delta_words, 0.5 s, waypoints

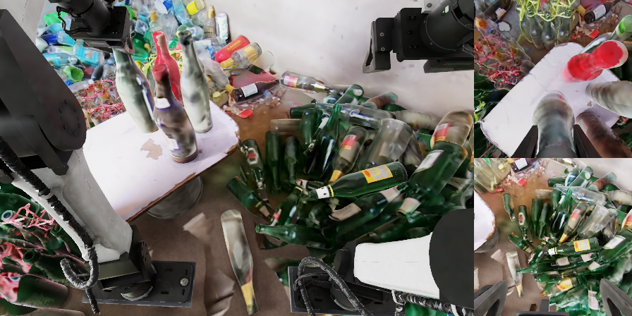R 253 242 349, 1 87 49, 100 0 -1, 94. L -253 305 510, 4 89 46, 100 0 -10, 36. Camera 832, -1 81 58, 100 1 0

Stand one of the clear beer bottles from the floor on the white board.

R right 0 L left 3 down 16 away 33 tipaway 1 close 36
